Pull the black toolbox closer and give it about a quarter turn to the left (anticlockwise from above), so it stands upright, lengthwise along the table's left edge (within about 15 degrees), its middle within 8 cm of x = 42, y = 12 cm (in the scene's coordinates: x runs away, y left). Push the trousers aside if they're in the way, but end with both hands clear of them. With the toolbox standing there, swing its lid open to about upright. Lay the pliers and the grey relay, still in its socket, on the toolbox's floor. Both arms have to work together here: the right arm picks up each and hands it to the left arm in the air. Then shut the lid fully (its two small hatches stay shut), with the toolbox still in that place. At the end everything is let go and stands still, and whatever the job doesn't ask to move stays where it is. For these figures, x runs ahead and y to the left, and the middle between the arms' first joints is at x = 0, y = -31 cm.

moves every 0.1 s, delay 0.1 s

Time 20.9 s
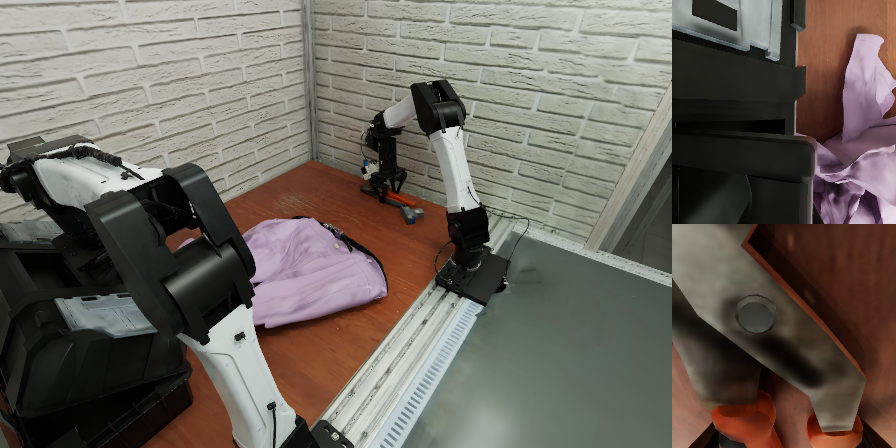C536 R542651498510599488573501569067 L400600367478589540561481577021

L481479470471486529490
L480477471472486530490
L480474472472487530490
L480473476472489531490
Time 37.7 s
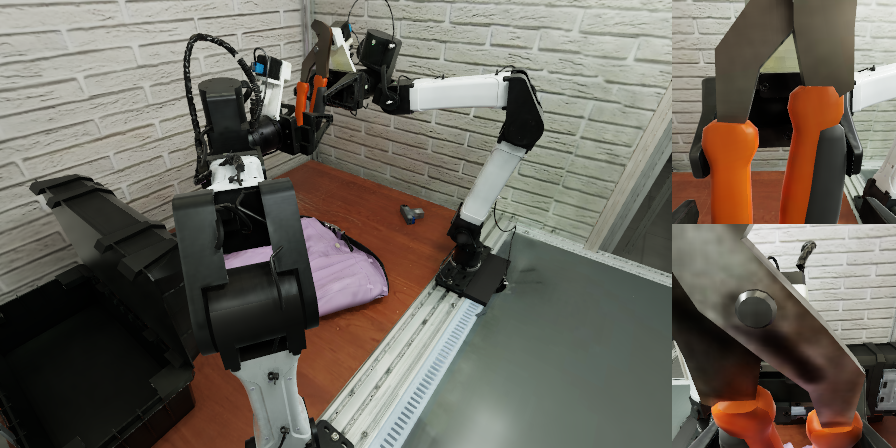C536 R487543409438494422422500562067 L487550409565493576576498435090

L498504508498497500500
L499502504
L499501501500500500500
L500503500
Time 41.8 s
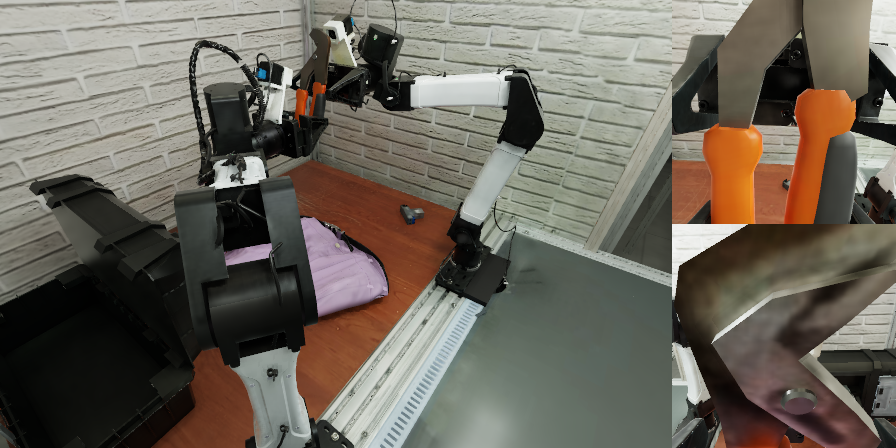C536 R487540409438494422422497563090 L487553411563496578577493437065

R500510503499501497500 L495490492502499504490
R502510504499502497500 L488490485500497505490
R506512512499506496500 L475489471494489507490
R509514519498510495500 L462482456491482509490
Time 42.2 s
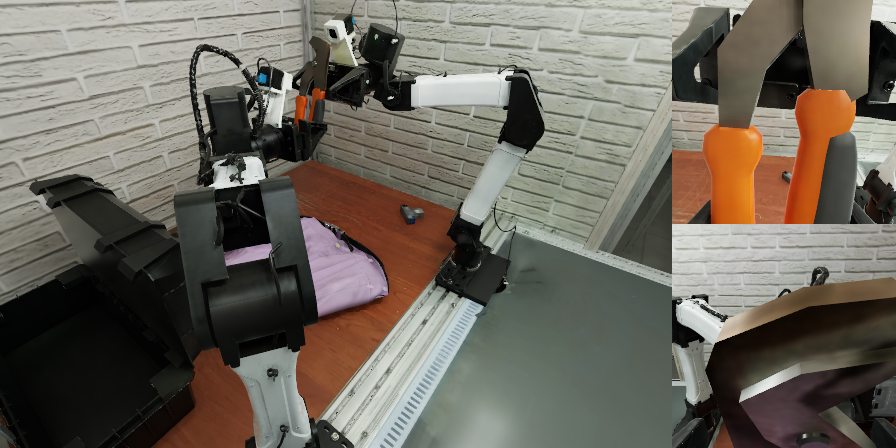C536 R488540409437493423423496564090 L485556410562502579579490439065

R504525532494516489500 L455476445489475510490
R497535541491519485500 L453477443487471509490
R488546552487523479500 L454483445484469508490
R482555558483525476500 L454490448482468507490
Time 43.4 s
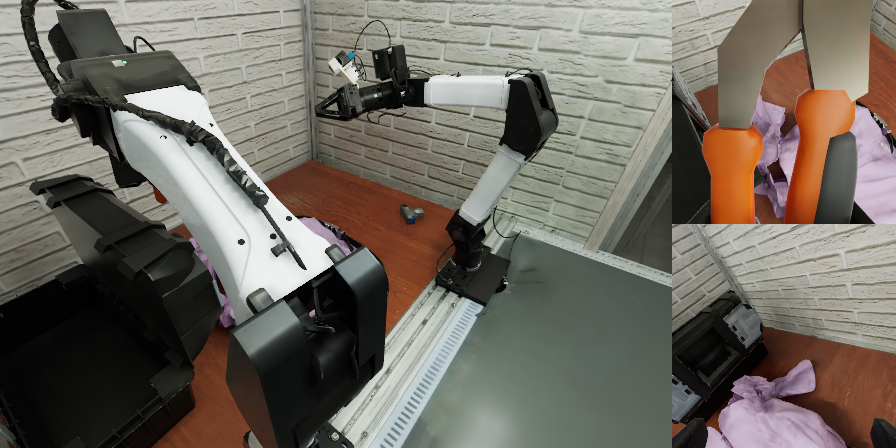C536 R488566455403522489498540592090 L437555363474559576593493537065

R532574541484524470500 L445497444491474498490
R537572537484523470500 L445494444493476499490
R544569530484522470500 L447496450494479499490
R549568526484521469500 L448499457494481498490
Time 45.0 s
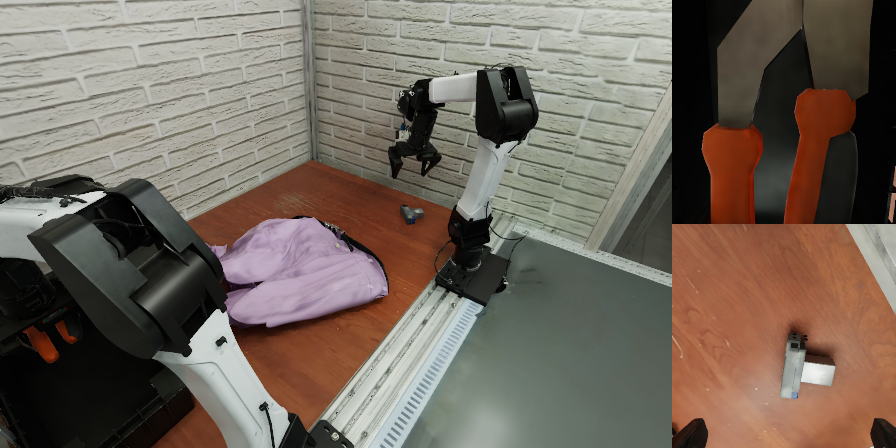C536 R553620476493599509596505528090 L388616336483597520559494580065

R516544479488499492500 L485553508501498502490
R507535486491499496500 L485543507501499504490
R504523489493499499500 L485526508502499505490
R503517488493499499500 L487514508503499505490
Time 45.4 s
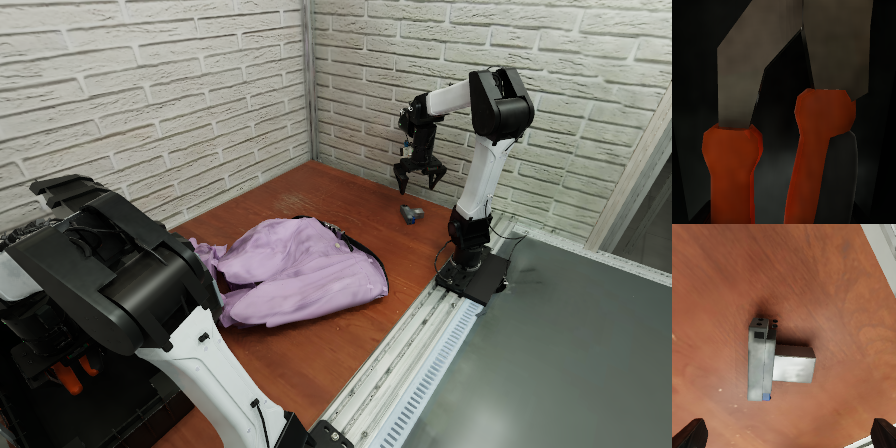C536 R557629474501600503596498527090 L388637336488598515559495581065

R501512485492500501500 L489504508503499505490
R499509483492501502500 L492499508503499504490
R499509482492501502500 L494493509504499503490
R499509482492500501500 L496489510506499502490
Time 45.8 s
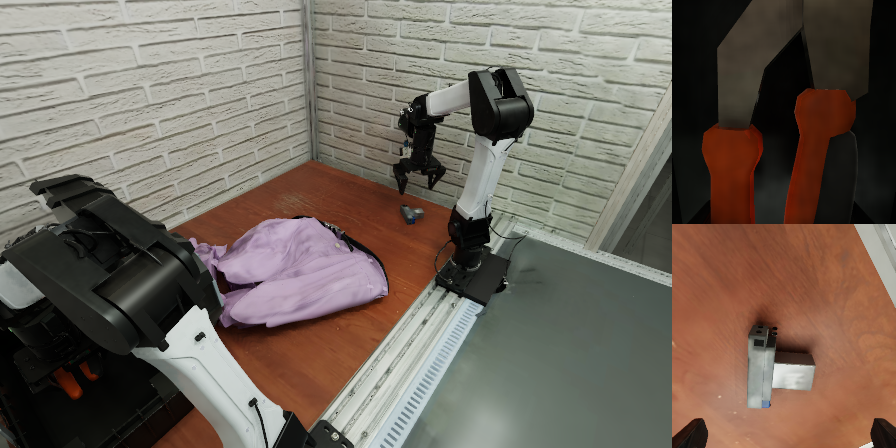C536 R557630475501600505596498528090 L386639337484598516559496581065

R500509482492500501500 L497489509505499501490
R500509482492500501500 L497489509505499501490
R501509483492501501500 L497489509505499501490
R500509483492500501500 L497489509505499501490
R500509482492500501500 L497489509505499501490
R500509482492500501500 L497490508505499502490
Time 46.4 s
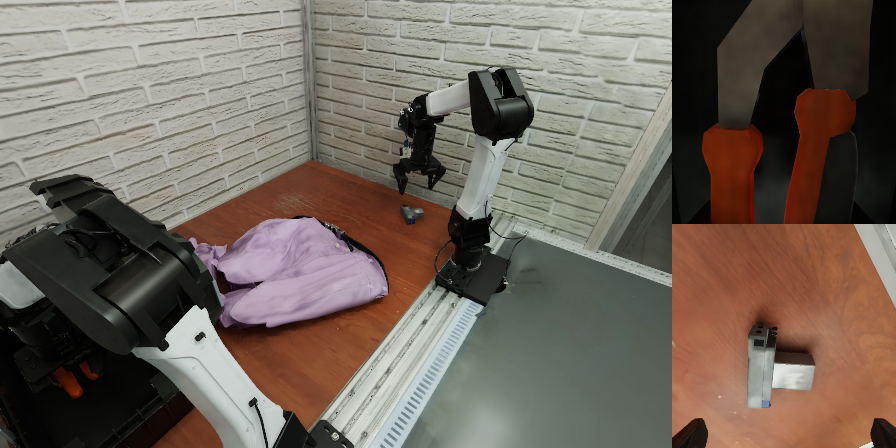C536 R557630475501600505596498528090 L386639337484597516559496581065

R500509482492500501500 L497491507504500502490
R500509483492500501500 L498492505503500502490
R500509482492500501500 L497492504
R500509484492501501500 L497493503
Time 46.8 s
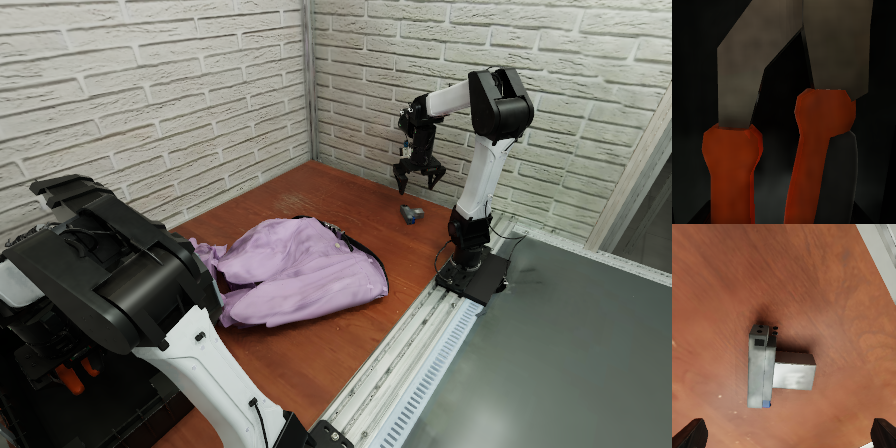C536 R557630475501600504596498528090 L386639338485597519558494581065

R501508485493501501500 L497493503
R501508485493501501500 L497493503
R500508485493500500500 L497493503
R500508485493500500500 L497493503
R501508485493500500500 L497493503
R502508485493501500500 L497493502
R502508485493501500500 L497493502
R501508485493501500500 L497494501
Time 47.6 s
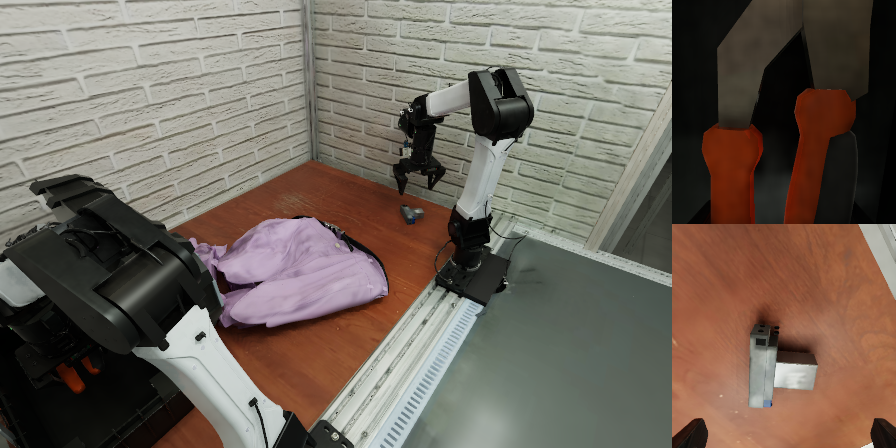C536 R557630474500600504596498528090 L385638339484597519558493581065

R501508485493501500500 L497495501
R501508485493501500500 L497495500
R502508485493500500500 L498496500
R502508485493500500500 L498495500
R501507487494500501500 L498496500
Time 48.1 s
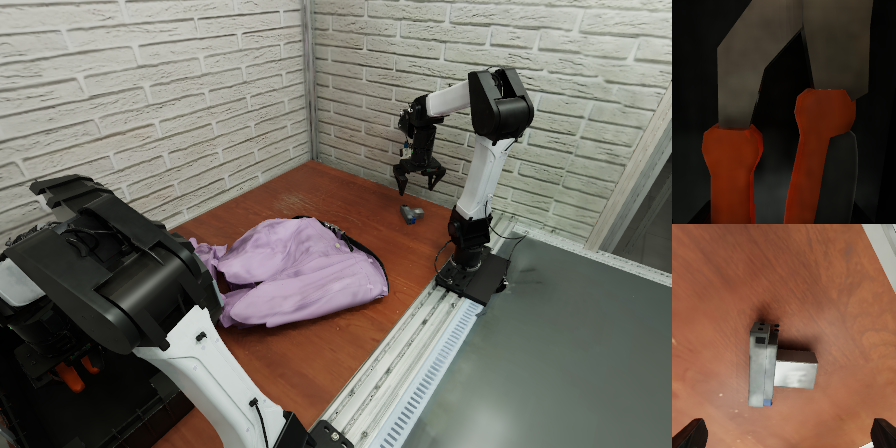C536 R557630474501600503596499527090 L385638339484597520558493581065

R500506489495500501500 L498496500
R500506490495500501500 L498497500
R500505490495500500500 L498497500
R500505491495500500500 L498497500
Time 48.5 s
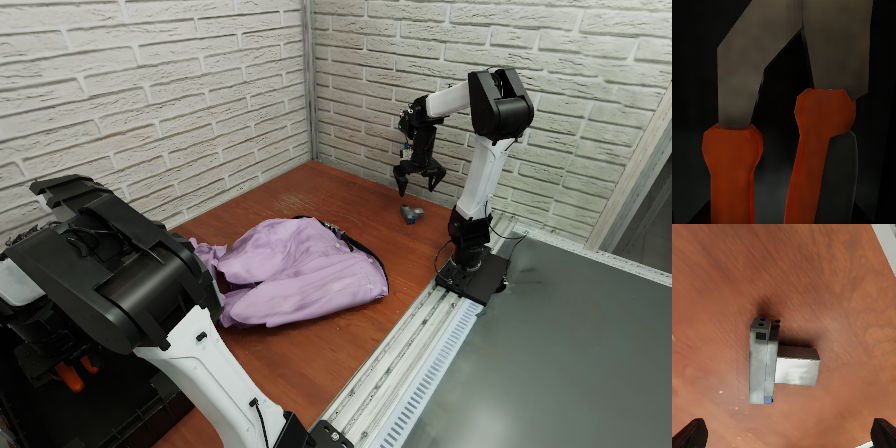C536 R557631473500600502596499527090 L385638339484597520558493581065

R500505491495500500500 L498497500
R501505491495500500500 L498497500
R500505491495500500500 L498497500
R500505491496500500500 L498497500
R500505492496500500500 L498497500
R501505492496500500500 L499498500
R501505492496500500500
R501505492496500500500
R500505492496500501500
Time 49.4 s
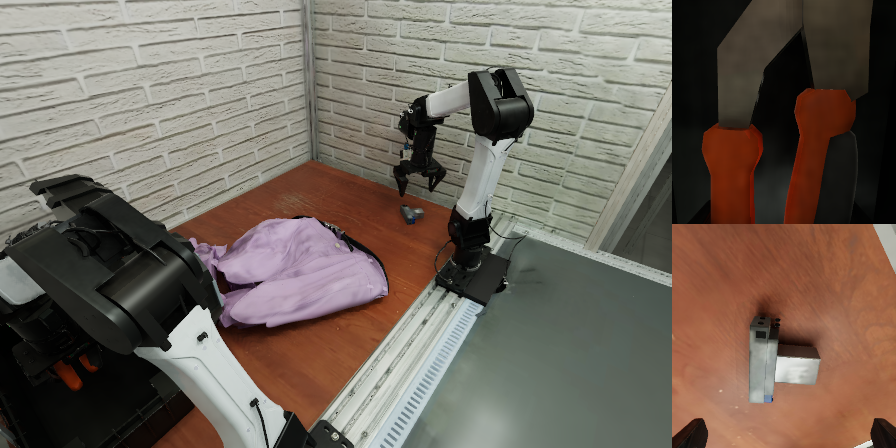C536 R557631473501600502596499527090 L385637339483596520558493581065

R500505492496500501500
R500504492496500500500
R500504493496500500500
R500504493496500500500
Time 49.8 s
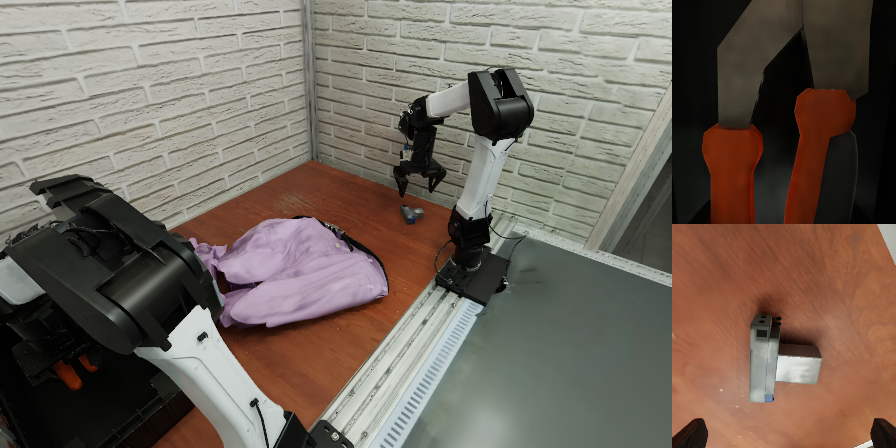C536 R557631472500600501596499527090 L385637339482596520558494581065

R501504494496500500500
R500504494497500500500
R500509494497502500500 L500507499
R499515495497504500500 L500513499
R499526496497508500500 L501524499
R499535498497511501500 L503536499
R498540499498509501500 L505541498499500497490
R497541501499507501500 L504541498499500497490
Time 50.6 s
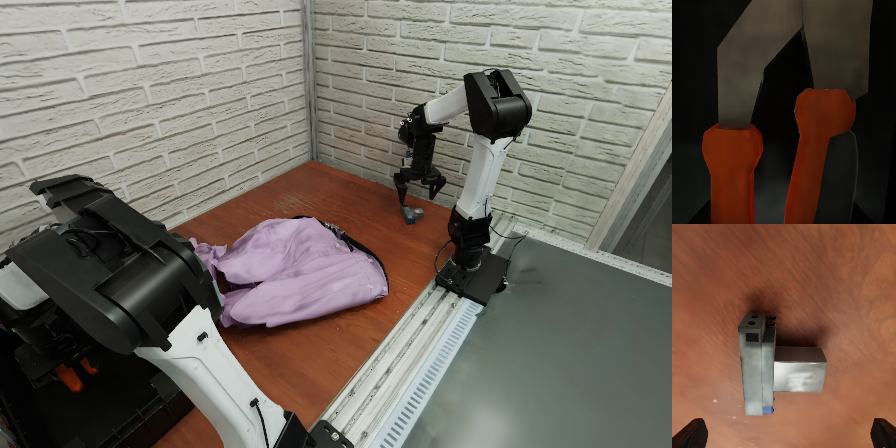C536 R558638471501600498598499521090 L384640340480596521559494581065

R496535503500505501500 L503537499499500496490
R496530504501503501500 L504534499498500496490
R496522504 L505528498498500495490
R497516502 L506524497498500495490
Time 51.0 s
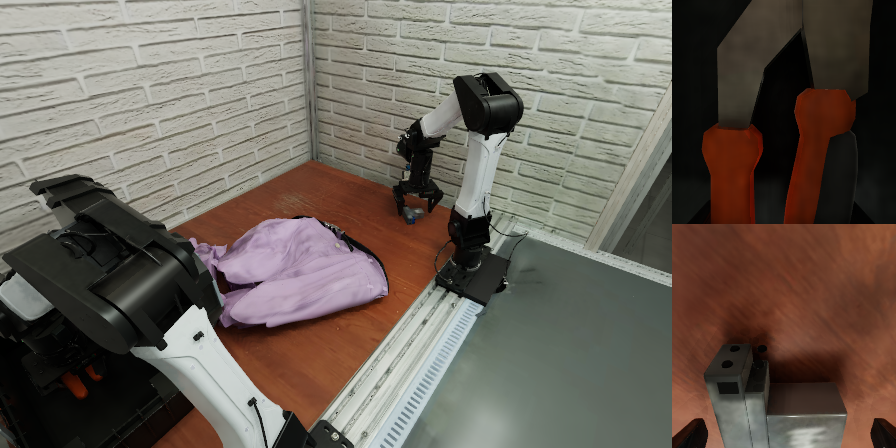C536 R558648471501600498599499516090 L383644340479595522559494581065

R498511501 L507521497498500495490
R498509498 L507519497498500495490
R499506496 L508519496498500495490
R500503495 L508519496498500495490
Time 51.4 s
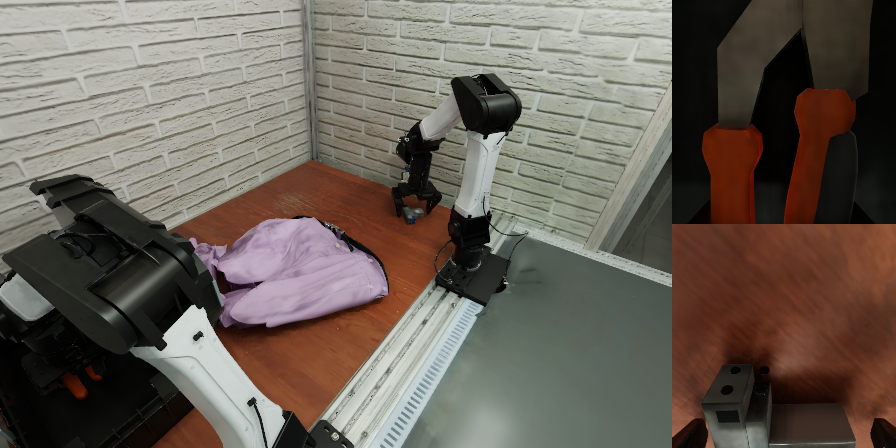C536 R557649472500600500599500515090 L383644340478595522559495581065

R500503494497499500500 L508519496498500495490
R500503495497499500500 L508519497498500495490
R500503496 L508519497498500495490
R500503496 L508518497498500495490
R499503496 L507518497498500495490
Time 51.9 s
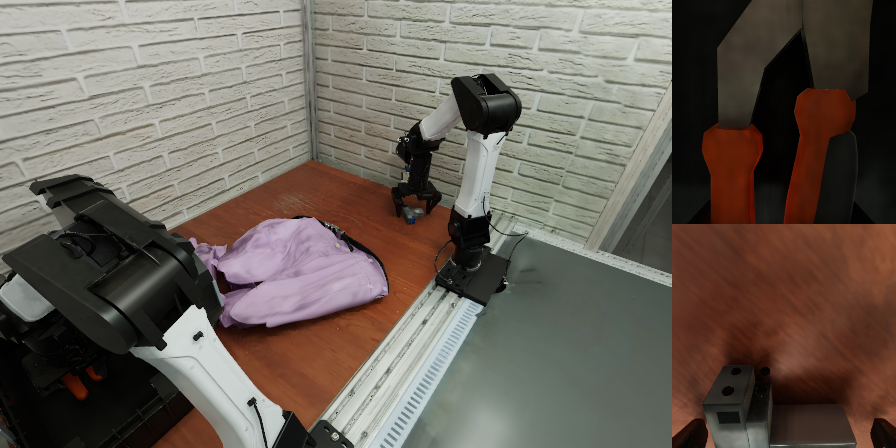C536 R557649472500600500599500515090 L383645340479595522559494581065

R499503496 L507518497498500495490
R500503496 L507518497498500495490
R500503496 L506517497498500495490
R500503496 L507516497498500495490
R499503496 L506514497498500496490
R499503496 L505510498499500497490
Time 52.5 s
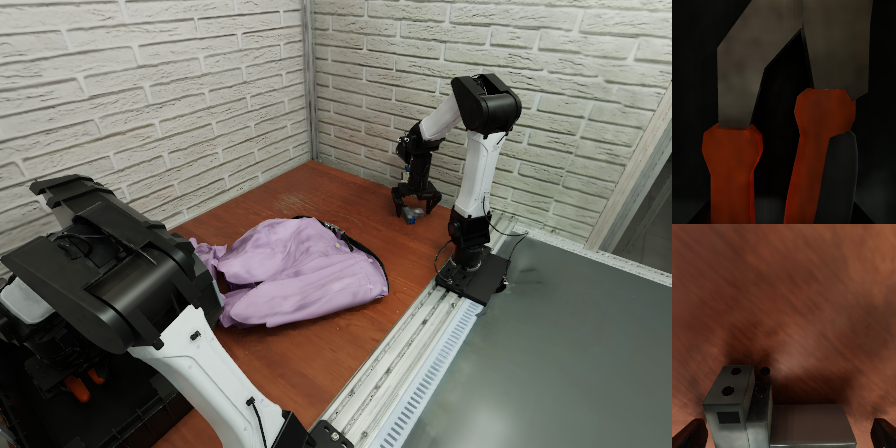C536 R557649472500600500599500515090 L384647340480596521559494581065

R500503496 L505509498499500497490
R500503496 L505509498499500497490
R500503496 L505509498499500497490
R500503496 L505509498499500497490
R500503496 L505509498499500497490
R500503496 L505509499499500497490
R500502497 L504507499
R500501498 L503504499
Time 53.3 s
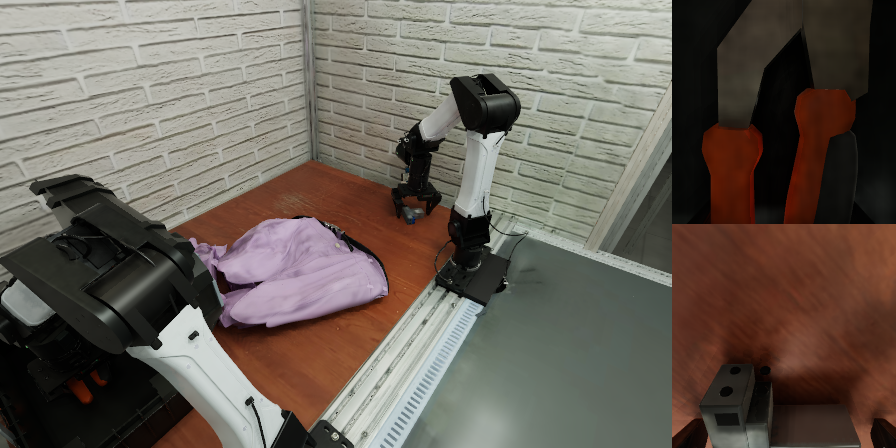C536 R557650472500600499599500515090 L384648339482596521558493581065

L502502499
L502502499
L502502499
L502502499
L502502499
L502502499
L502502499
L502502500
L502502500
L502502500
R500500499500500500460 L502502499499500499515
R500500499500500500460 L502502499499500499515
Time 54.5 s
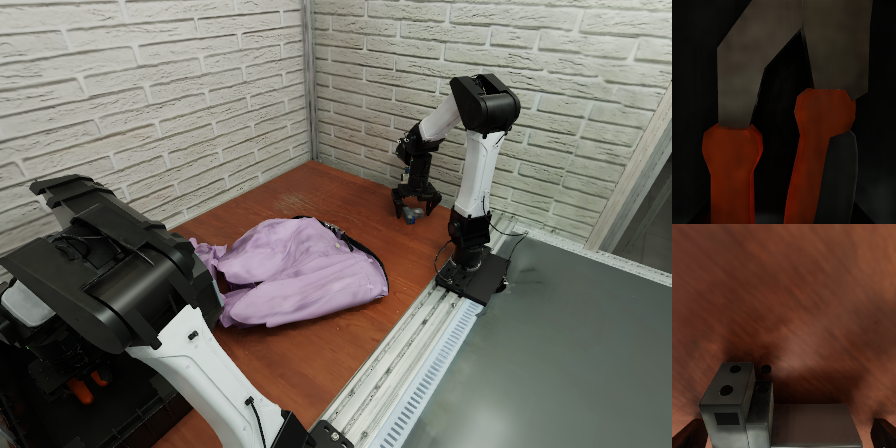C536 R557650471500600498599500516081 L384648339482596521558493581065

R500500499500500500460 L501502499499500499513
R500500500500500500460 L502502497
R500500500500500500460 L502502497
R500500500500500500460 L502503497
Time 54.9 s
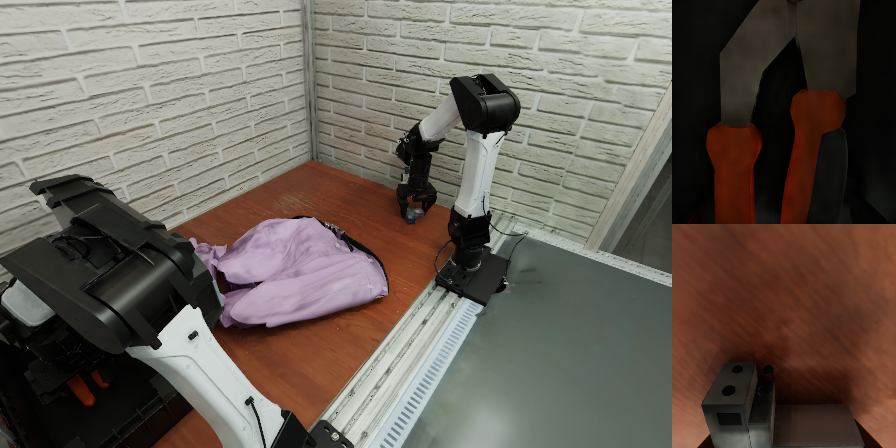C536 R557650471500600498599500516060 L384648340482596522559493581079

L502503497
L502502497
L502494497
L502485497
R500493499 L502461497
R499486499 L501437498
R497468498 L500416498500500503500
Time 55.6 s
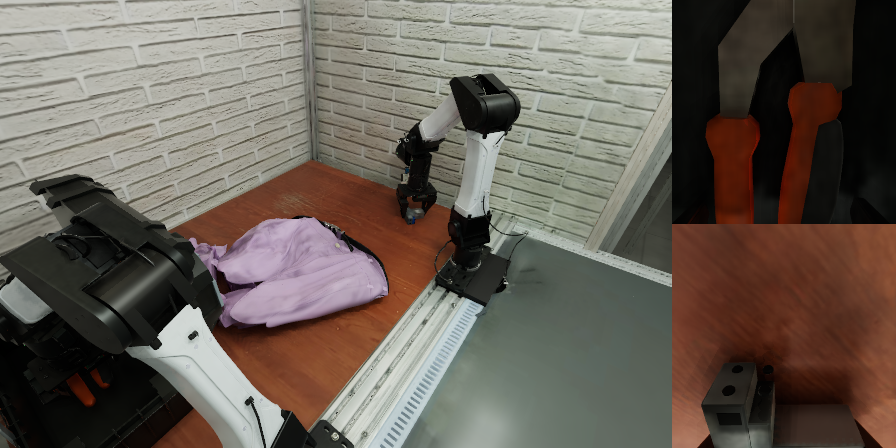C536 R557650471500600498599500516060 L385646340485597521558492581079

R495450498 L504404496501500504500
R483440505505497506490 L513404490501500505500
R473440506507495510490 L519410487501500504500
R460453504508491516490 L526416483502500506500
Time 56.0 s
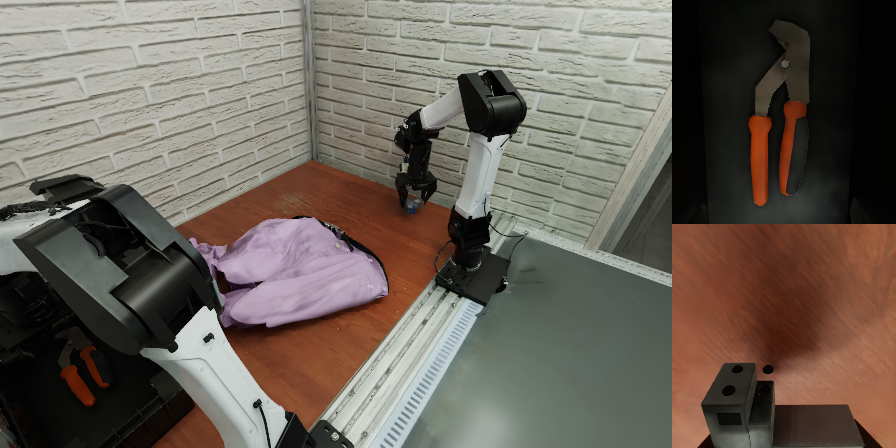C536 R554638471499600498598502519060 L382618341477594524559494580079

R449462504508487520490 L527417481503500508500
R442465506510484524490 L529416479504500511500
R437462511512483527490 L528414480505501514500
R434456511514482529490 L532415483507502515500
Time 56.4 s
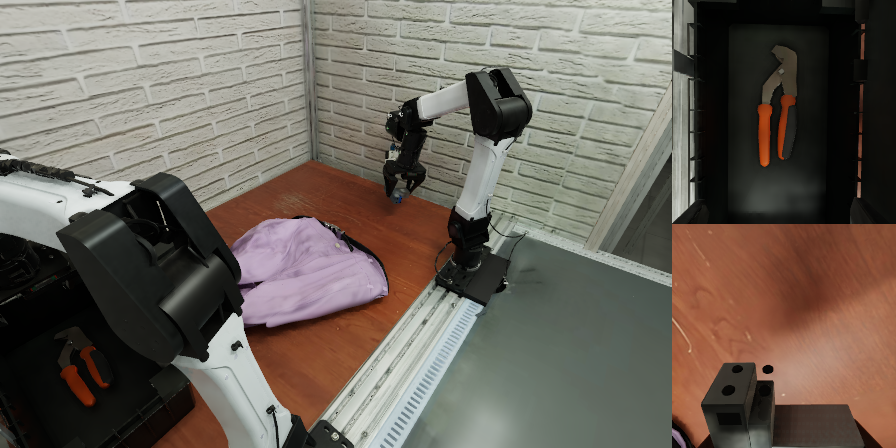C536 R541630470483599500593516532060 L388593337467590529559496581079

R432451511515481530490 L536417485509503515500
R432446507516480531490 L541424492510505515500
R433443504516480531490 L545430498510506514500
R435440499516479532490 L551445513510511512500
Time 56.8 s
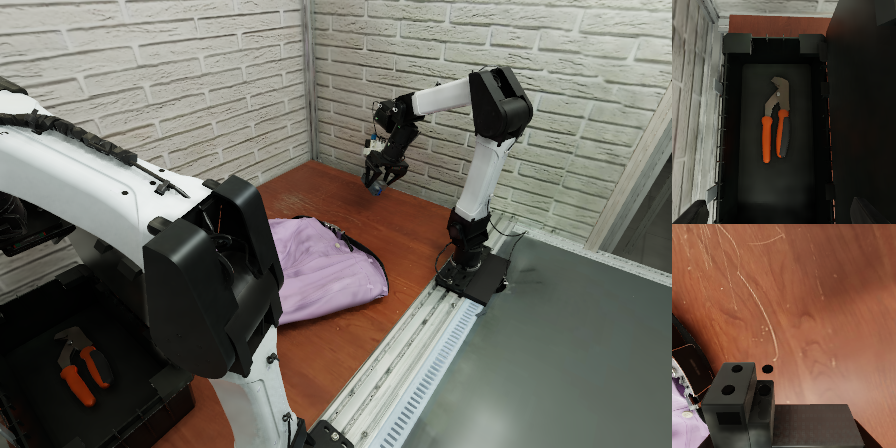C536 R524622470461592502580533550060 L397568334454580539561497579079

R437436496515479532490 L554457524510515511500
R440433492515478533490 L560473540509521509500
R442429488515477533490 L562484548508524507500
R446427482516477533490 L559488552509525507500
